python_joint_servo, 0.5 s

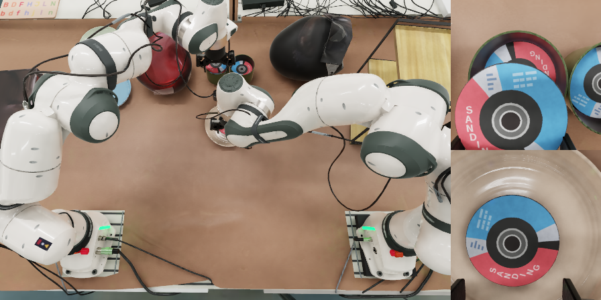R joints 48 40 7 -99 -8 139 57, 385 21 34, 0 0 -100, 4 -100 0, 89. L joints -26 51 -15 -67 14 117 -45, 618 74 115, 3 1 -100, 4 -100 -1, 87. Camera -37 23 1038, 32 1 -95, 0 -100 -2
right.servo_j([0.835, 0.694, 0.119, -1.732, -0.139, 2.428, 0.998])
right.gripper.move(0.089)
left.servo_j([-0.455, 0.891, -0.265, -1.166, 0.242, 2.043, -0.788])
left.gripper.move(0.087)

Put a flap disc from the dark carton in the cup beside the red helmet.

right.servo_j([0.839, 0.755, 0.114, -1.703, -0.148, 2.459, 1.003])
left.servo_j([-0.468, 1.047, -0.264, -0.941, 0.255, 1.972, -0.727])
left.gripper.move(0.071)
